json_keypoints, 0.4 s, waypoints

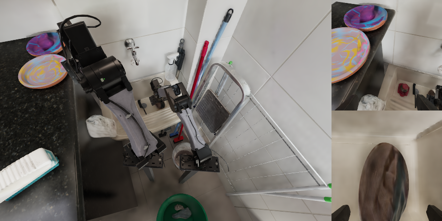R 487 109 83, 40 6 -91, 42 -90 13, 91. L 183 314 707, 65 59 -49, 67 -74 0, 69. Camera -182 39 1055, 51 1 -86, 6 -100 2
{"right": {"points": [438.6, 101.9, 192.8, 463.2, 158.8, 75.9, 510.1, 58.7, 90.1]}, "left": {"points": [105.1, 243.9, 765.4, 212.6, 281.3, 706.8, 152.8, 347.2, 706.7]}}

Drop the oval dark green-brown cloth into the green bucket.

{"right": {"points": [452.5, 106.2, 136.6, 479.3, 165.5, 21.3, 523.9, 63.8, 33.5]}, "left": {"points": [105.0, 243.9, 765.5, 212.6, 281.3, 707.0, 152.5, 347.4, 707.0]}}
